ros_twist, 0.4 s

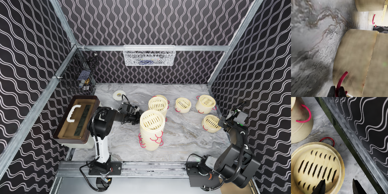R 265 -497 120, 52 -33 -78, -53 -85 0, 38. L 332 64 27, 8 -88 -47, 7 -47 88, 6. Camera -115 57 895, 62 0 -79, 0 -100 0

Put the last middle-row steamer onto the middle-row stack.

right_twist: {linear: {x: -0.002, y: -0.006, z: -0.039}, angular: {x: 0.02, y: 0.02, z: -0.02}}
right_gripper: {position: 0.040}
left_twist: {linear: {x: 0.000, y: 0.000, z: 0.000}, angular: {x: 0.00, y: 0.00, z: 0.00}}
left_gripper: {position: 0.005}
